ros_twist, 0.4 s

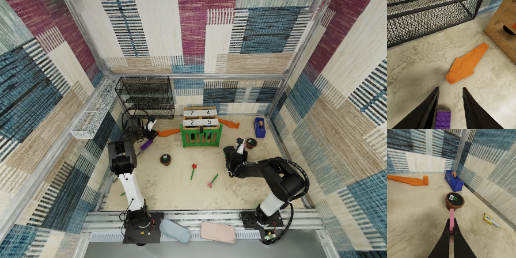R 368 -269 100, 76 -60 -27, -54 -80 25, 5. L 536 326 63, 60 -37 -71, -50 -86 2, 41. Camera -124 30 897, 64 1 -77, -1 -100 -2

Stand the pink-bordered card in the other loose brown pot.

right_twist: {linear: {x: 0.023, y: -0.006, z: -0.008}, angular: {x: 0.09, y: -0.20, z: -0.23}}
right_gripper: {position: 0.000}
left_twist: {linear: {x: 0.000, y: 0.000, z: 0.000}, angular: {x: 0.00, y: 0.00, z: 0.00}}
left_gripper: {position: 0.042}
